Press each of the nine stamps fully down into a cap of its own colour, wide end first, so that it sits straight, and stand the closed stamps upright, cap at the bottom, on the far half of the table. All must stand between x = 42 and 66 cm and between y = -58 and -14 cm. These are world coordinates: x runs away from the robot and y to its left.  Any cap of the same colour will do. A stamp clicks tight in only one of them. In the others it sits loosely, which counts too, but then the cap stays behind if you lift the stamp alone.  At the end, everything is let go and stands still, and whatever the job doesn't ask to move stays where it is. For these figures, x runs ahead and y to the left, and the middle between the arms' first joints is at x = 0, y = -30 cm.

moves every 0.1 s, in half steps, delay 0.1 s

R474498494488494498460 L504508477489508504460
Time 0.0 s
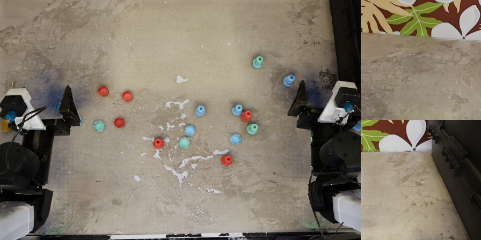C578 R582658302516522596599494485094 L429656299498517598600492504094

R448496487477488499460 L508514457478518508460
R425490481467482498465 L513518438470526511476
R420494480460482498485 L518528432461532512495
R424518472449484496492 L525556424450536513500
R428534465441484492500 L529574420442538513500
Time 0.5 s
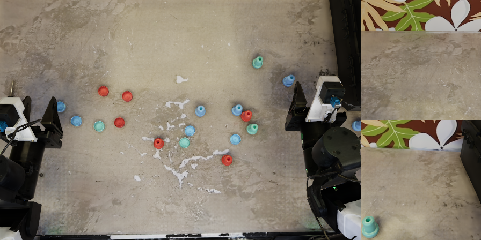C578 R568652300503531595600493499041 L429653291505524597600497496050

R430536462441484492500 L532572419442540513500
R431526460444484492500 L530558421446542512500
R430518459447486492500 L530546421450542510500
R427516459448484493500 L530540418453540510500
R426518458447484492500 L531540432458538509500
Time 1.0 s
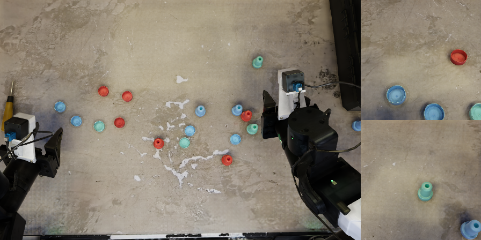C578 R550652296491558581598491517040 L431663277518553583597501478050

R427518456446482493500 L527540447465536507500
R426512458447482494500 L519532474476526503500
R424506460450482497500 L511522499487518502500
R449508465463488497500 L509502511499512502500
R454510464466488497500 L506488521507510501500
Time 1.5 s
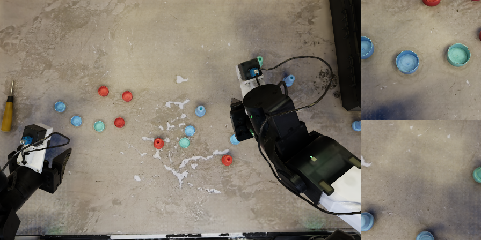C578 R533652292484578561594494533040 L434672269527570566593498464050

R456512465466488497500 L504480529513508500500
R461508475473490498500 L504476529514506499500
R464514477477492499500 L505476525513506500500
R473520477477492499500 L506474521511506499500
R479516482482494500500 L506474518511506499500
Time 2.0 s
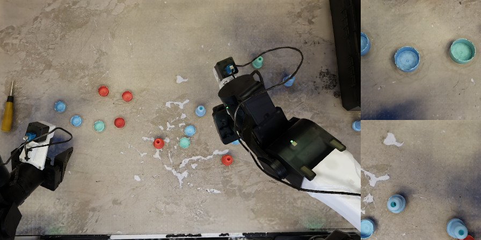C578 R525654288481587546591499540040 L433674270527571565593498463050

R485518487487496500500 L507474516510506498500
R492518485492498501500 L507474516511506499500
R493520486493500499500 L507474516511506499500
R495522488494500498500 L506474515510506498500
R496528486494500498500 L506476515510506498500
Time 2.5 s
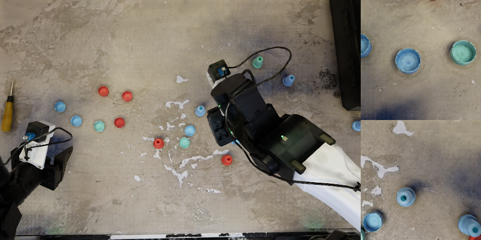C578 R523656287480589541590500543040 L433674270527571565593498463050

R498530487 L506476515510506498500
R496528489 L508476515510506498500
R496524492 L508476515510506498500
R495518493 L506476515510506498500
R495512496 L506476515510504498500
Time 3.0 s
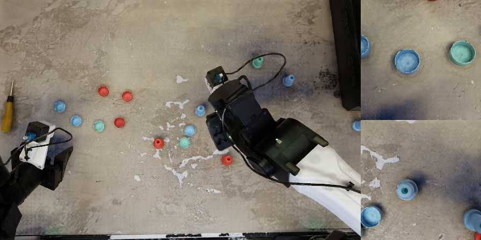C578 R523660285481590539590500543040 L433674270527571565593498463050

R494508498 L506476515510504498500
R494508498 L507476514508506499500
R495508496 L504476514508504499500
R495508496 L504476514508504499500
R497508495 L504476514508504499500
R497508495 L504476514508504499500
R497508495 L504476514508504499500
R497508495 L505478512508504499500
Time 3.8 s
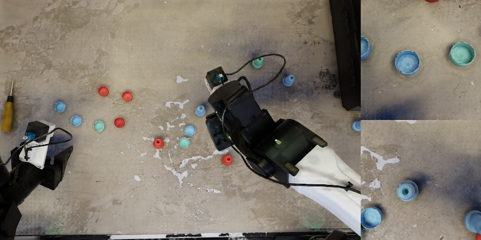C578 R523660285481590540590500543040 L433674271527570566593499463050

R497508495 L505482510507504498500
R498508496 L505490507504504498500
R500508497 L503492505
R498504499 L503492505
L502496504
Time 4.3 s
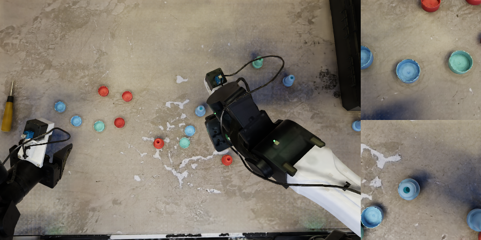C578 R523661284481590539590501543040 L434672272528569567592499462050

L502496504
L503496503
L502496504
L500496503
L502496504
L502496504
L500496503
L500496503
L500496503
L503496503
R490514512 L504508519
R479530522 L506518536
R468544525 L503528552
R462546526 L496530560
R468522523 L491514550509494502500
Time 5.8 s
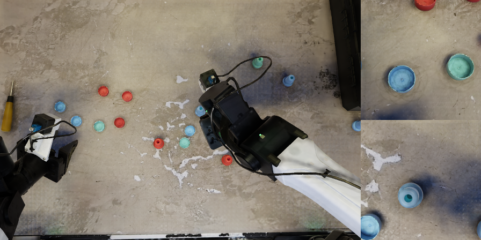C578 R521668286483592536590500543040 L436677275532571563591496458050

R474516525505502504500 L492500553515494504500
R481514526505502504500 L496502549513494503500
R481518526505502504500 L498514546509494502500
R486510520 L495510530506492502500
R489504519505502504500 L495504527506492502500
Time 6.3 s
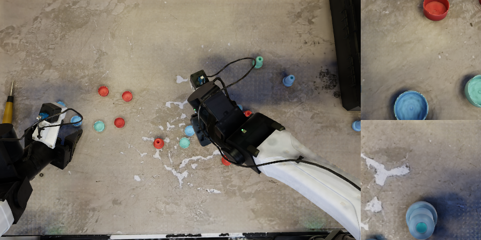C578 R517675288482592536590500543040 L436681282532569565591498458050

R492504519 L496502526506492502500
R493508518 L498510524502494501500
R494510516 L499514520502494501500
R496508517 L497512519502494501500
R496508517 L497510519502494501500
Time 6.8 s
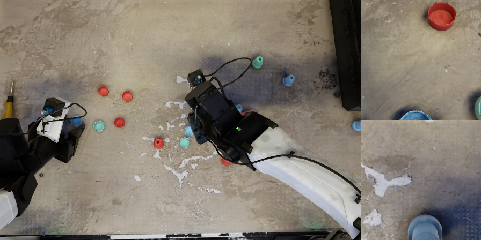C578 R515678290482591537590501543040 L437683286531568566591499458050

R496508517 L497510519502494501500
R497504513 L496506515502492501500
R498498512 L495504509502492501500
R499494510 L493502505500494500500
R499494510 L495504503499494502500
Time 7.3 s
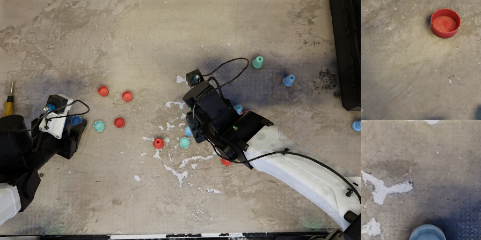C578 R514680291481591537590501543040 L438683288531567567591500458050

R501494508 L494506500497494500500
R501494508 L494506500497494500500
R501494508 L494506500497494500500
R501496508 L494506500497494500500
R501496508 L494506500497494500500
R499494507 L496506499
R499496507 L498504499
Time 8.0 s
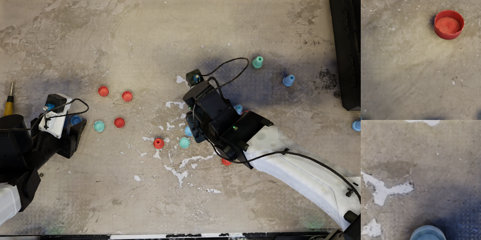C578 R514680291481591537590501543040 L437684289530568567592499460050

R499496507 L498502499
R499496507
R499496507
R499496507
R499496507
R500496506
R502498504
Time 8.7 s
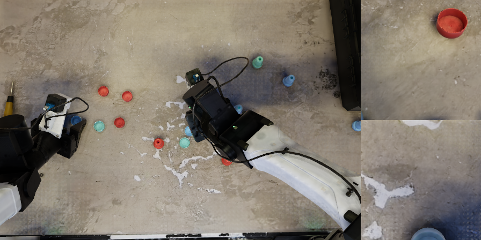C578 R514679291481591538590501543040 L437684289529568567592499461050

hold
hold
hold
R500500500500498500468 L501502498500500500467
R500500500500498500468 L501502498500500500467
R500500500500500500484 L500502497500500500483
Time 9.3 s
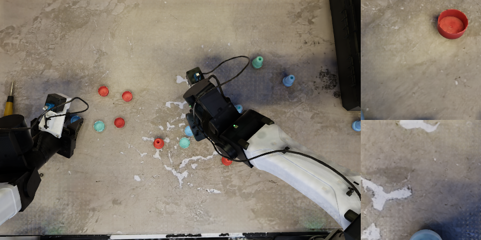C578 R514679292481591538591501542021 L437684289529568568592500461029

R500500500501500498493 L500504497500500500493
R500500500501498498493 L501504496499500502493
R498500499500498500493 L501504496499500502492
R498472499 L501476496
R498444499 L501446496
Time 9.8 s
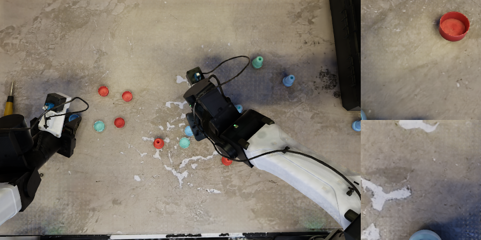C578 R514679292481591538591501542016 L437683289528568568592500461025

R513410500497502497490 L528420508498504499490
R529384496495504496490 L554408520498506499490
R560400494491506495490 L575450519491508498490
R583434489490508494490 L576490515486504498490
R599472482485506490490 L569516514484500500490
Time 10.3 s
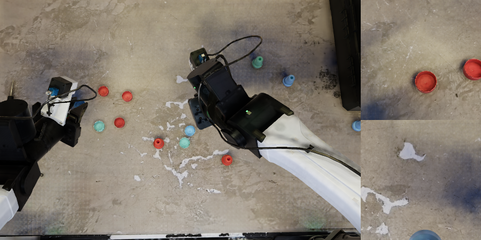C578 R517663296481590539592503539016 L447667294533564570590502455025

R572494477485502490490 L541518511486496501490
R568498476486500491490 L540506521493496502490
R573496478487500494490 L551498530497498500490
R586494481487500494490 L567498538497502500490
R570492483491500495490 L551498527
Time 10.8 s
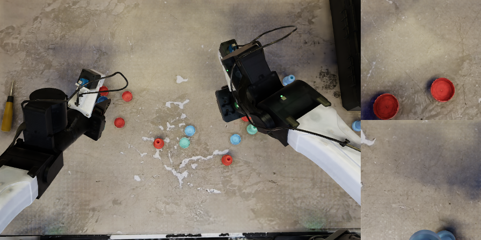C578 R531661297486593534594502533016 L459670298535568564588500453025

R559494479491498495490 L547492532
R555498476490496497490 L554490535503498500490
R566498477488498495490 L572492545503502500490
R555498478490498497490 L554492532
R546496476491498498490 L551492533
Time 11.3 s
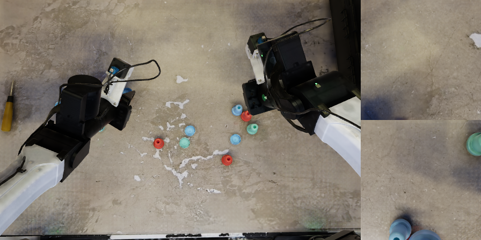C578 R545661300490595531596501529016 L473671303537569562586499449025

R539496475491496498490 L555492534503500500490
R543496476491496498490 L572494542502502501490
R537496478494498498490 L554496530
R531496479494498498490 L549498529500502500490
R525498477494496498490 L552504528499502502490
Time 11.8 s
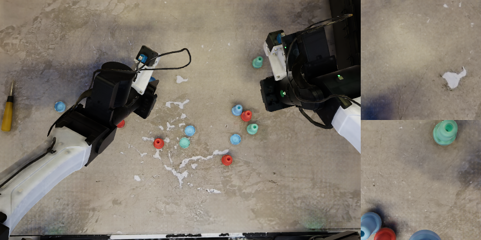C578 R553661300491596528596501526016 L486669309540567562584500446025

R529500478493496499490 L568506537
R524498478493496499490 L553508521
R518504476496496499490 L551508520495502503490
R509508477496496499490 L550508524493502505490
R509514477 L565508534496504505490
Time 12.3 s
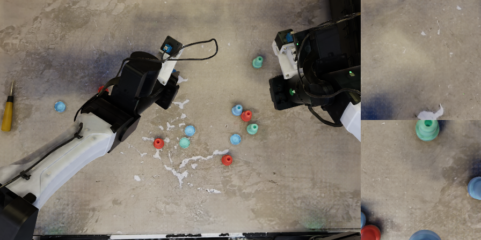C578 R557662300492596527597501526016 L498669315543566562583500444025

R506508481 L547512519496502505490
R503508484 L549516513493504505490
R502508486 L553518521492502506490
R500512487 L568514534495504506490
R500508484 L549514520495502506490
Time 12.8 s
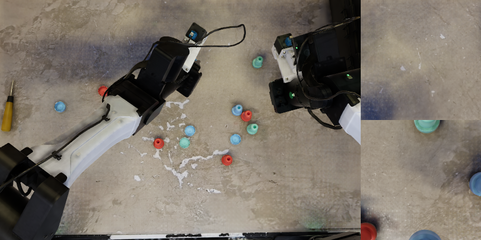C578 R558664299492596526596500526016 L511668322545566561581500441025

R500504487 L547520513492504506490
R500502487 L550524516491504508490
R502502486 L563522527491504508490
R500502484 L568520528491506508490
R500502484 L566518527491506508490
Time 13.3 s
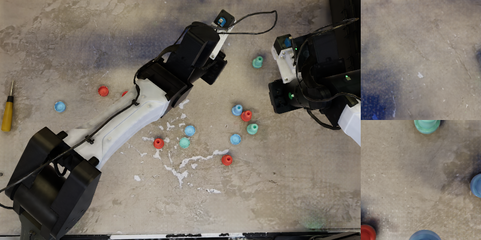C578 R558665300492596526596500527016 L525668329547566559578500438025

R500502484 L552516525494504508490
R500502484 L543528523494504508490
R500502484 L536538523491506508490
R500502484 L530542523495506506490
R502500486 L523540522497506503490
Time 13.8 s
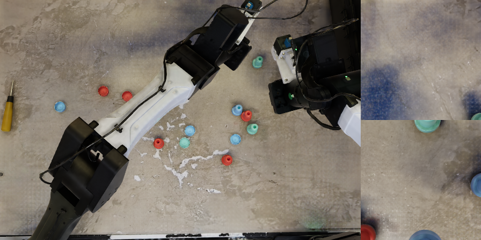C578 R558665299492596526596501527016 L538667337549564559576500436025

R501496490 L517552504496506505490
R500494494 L519556496496506505490
R501494496 L517556489495504506490
R501496496 L520544488496504505490
R501496496 L521534491
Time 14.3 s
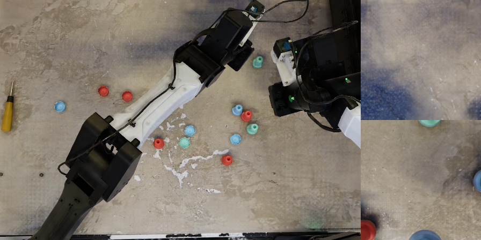C578 R558666298492596525596501528016 L541676338549567556576500435025

R501496496 L515526494
R501496496 L511524496499502502490
R500496497 L510524498
L510528498
L511530496497500503490
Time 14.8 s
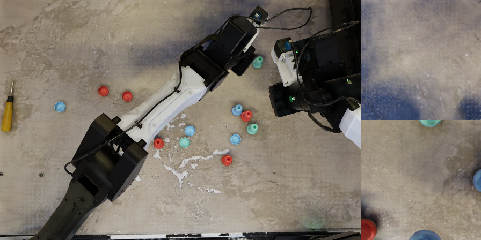C578 R558665298492596526596501528016 L543679336549568555575500434025

L512528495
L510522498
L504516498
L502512501
L499514502
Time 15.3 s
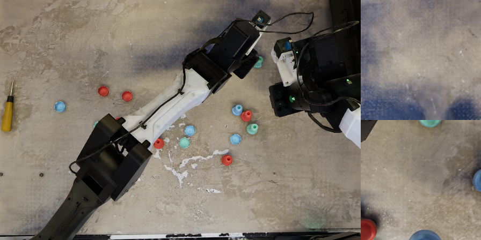C578 R558665298492596526596501528016 L545681335550568554574500433025

L499514502
L497516500
L497516500
L497516500
L497516500
L497516500
L497516500
L500512500
L500506500
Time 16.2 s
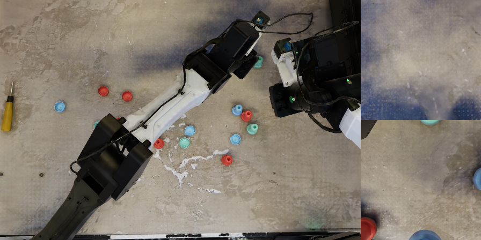C578 R558665298492596525596501528016 L545683336549568554575500433025

hold
L500494500
L500494500
L500494500
L500496500
L500496500
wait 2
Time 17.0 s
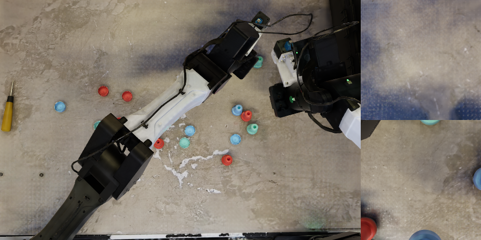C578 R558665298492596525596501528016 L545683336549568555575500433025

hold
hold
L498508499
L500516497
L498514499500500500514
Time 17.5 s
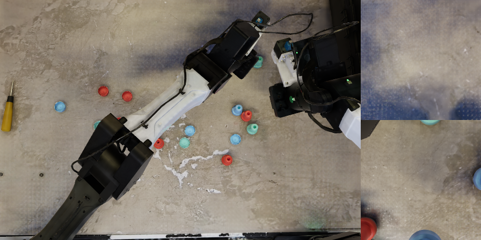C578 R558665298492596525596501528016 L545683336549568554575500433025

L498514499500500500513
L498512499500500500509
L500512497
L498512499
L500514497
L487486497
L475458495
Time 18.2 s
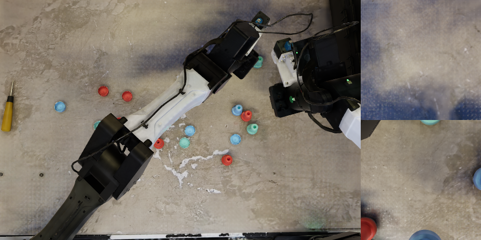C578 R558665298492596525596501528016 L545683336548569554575500433037

L477458493
L468424491501500498513
L455400494501498498513
L441378495501496498507
L452382501504496495500
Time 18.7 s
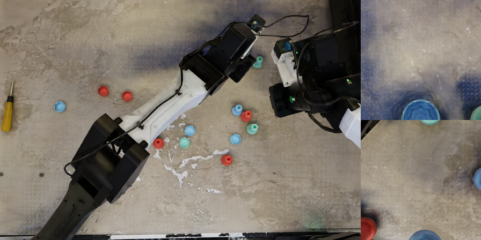C578 R558665298492596525596501528016 L541682333546572552575500434049

L455404475503494497500
L457434445500494500500
L457456427497492503500
L467454425501490498500
L474446426505490494500
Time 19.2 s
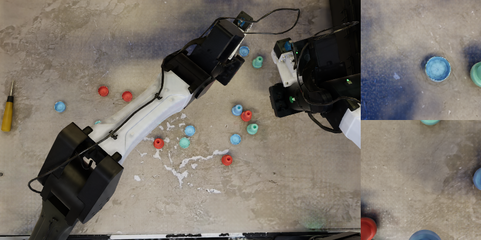C578 R558665298492596525596501528016 L530673325541575551578500438049

L474446431506490492500
L484444432509488492500
L494446430509488492500
L502450420508488494500
L503454437506490492500
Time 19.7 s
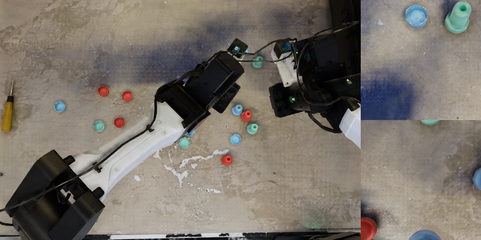C578 R558665298492596525596501528016 L527671309537577552581501441049

L502456439506488492500
L498458438505486494500
L495462425504484495500
L495462438504486495500
R494498516 L490466431503486497500
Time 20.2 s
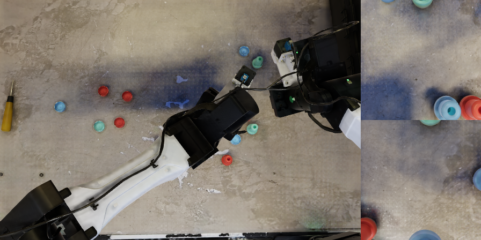C578 R558665298492596525596501528016 L530668294535577554583501444049

R486496532 L480472428500486500500
R481498547 L476476417499484502500
R487510534 L477476434500486500500
R482516537493500499490 L480488434499486502500
R474512549491500498490 L479500435499484504500
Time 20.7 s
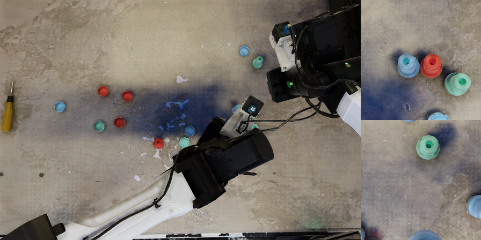C578 R556662306491596528596501528016 L532666278533577554585500447049

R467508567493500499490 L478510427498484509500
R465504570 L474516431498486509500
R468504562494502498490 L467522443498486509500
R470502561494502498490 L457530458497486510500
R471504559494502498490 L455542483498486512500
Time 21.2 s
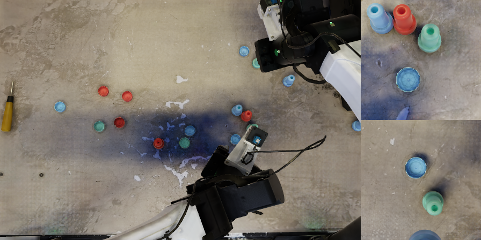C578 R549659322490595530596501529016 L533671265528580554587502451049

R472508560494502498490 L457552501498488512500
R483518535493504496490 L465544507499490510500
R488528524493504496490 L487534518502492504500
R489536519493502496490 L508516528504494498500
R490548518493502496490 L517498535506496492500
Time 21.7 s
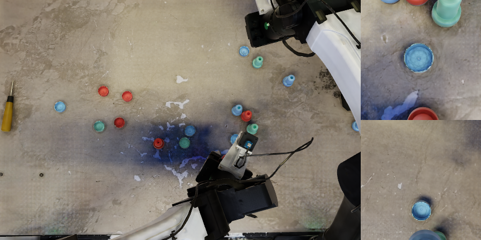C578 R544656334489594532596502529016 L530678263522582553589505455049

R494558508490502497490 L523484541508496491500
R498562496488502495490 L523476535508498491500
R498554496491502495490 L518480528506498492500
R498550496491502495490 L506490518
R500552494493502496490 L497498513
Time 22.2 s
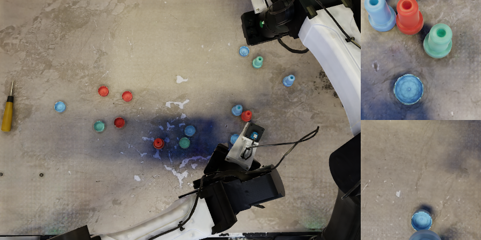C578 R544660336489595529596502528016 L535676268526579555590501457049

R500558494491502495490 L494498510
R499558492491502495490 L494498510
R500556494491502495490 L494498510
R500554494491502495490 L494498510
R500550494493502496490 L494498510
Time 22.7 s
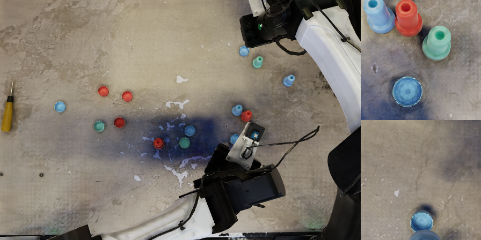C578 R544664335490596528596502528016 L535676268526579555590501457049

R500544494493502496490 L494498508
R500540494494502498490 L495498506
R500538494495502496490 L496500502
R500538494495502496490 L496500502
R500536494494502498490 L496500502
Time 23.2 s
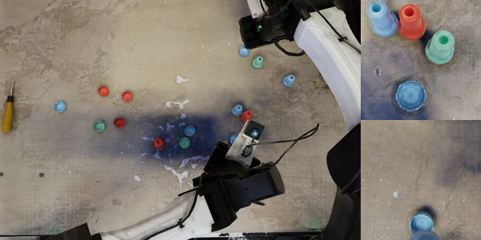C578 R544665335490596527596502528016 L535676269526579556590501457049

R500532494495502496490 L496500502
R500532494495502496490 L496500502
R500530494495502496490 L496500502
R500532494494502498490 L494500500
R500532494494502498490 L496500502
R500532494495502496490
R500532494495502496490
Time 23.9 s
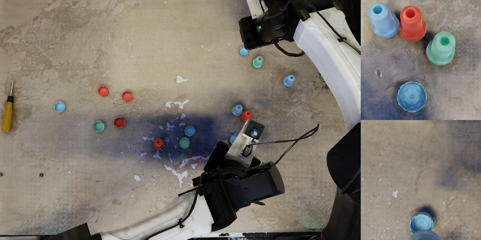C578 R544666335490596527596502528016 L534676270526579556590501457049

R500532494494502498490
R500532494494502498490
R500532494494502498490
R500532494494502498490
R500532494494502498490
R500530494495502496490
R500526494495502496490
R500514497
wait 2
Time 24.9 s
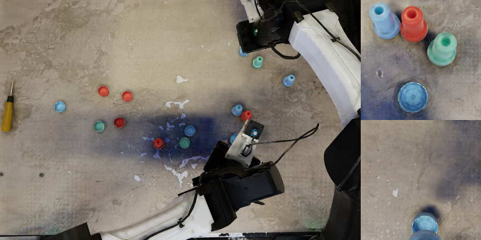C578 R543669334491596525596502528016 L534676270525579556590502457049

hold
hold
hold
hold
hold
hold
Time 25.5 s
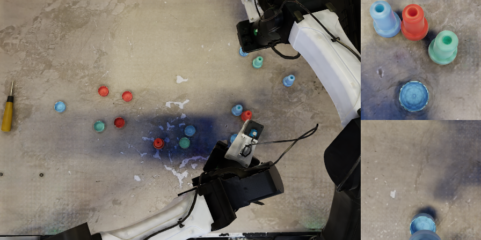C578 R544669334492596525596501527016 L534676270525579556590502457049

hold
R498510499 L503512515
R498518499 L504526532
R498526496 L506538539
R500528497497498500490 L512548536
R500524497 L520540522
R500522497 L528528513497506497500
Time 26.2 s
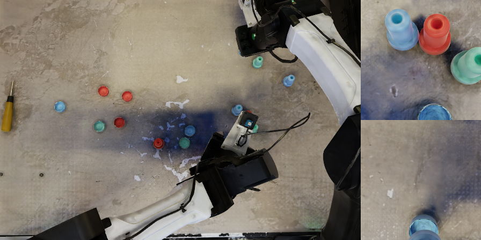C578 R544674333492597524596501527016 L532681276523578558591504459049

R501522493497498500490 L528512508498506496500
R501520493 L520514504497504497500
R500516497 L517506501495504496500
R501522496 L518502500497504495500
R502520494 L518502500497504495500
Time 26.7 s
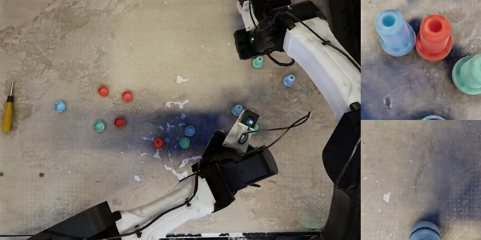C578 R544677333492597524596501527016 L534684277523578558591504458049

R501516496497500500490 L518502500497504495500
R501516496 L517502499495504496500
R501516498497498500490 L515502497
R499516502500498500490 L515502497
R498514506502500501490 L515502497
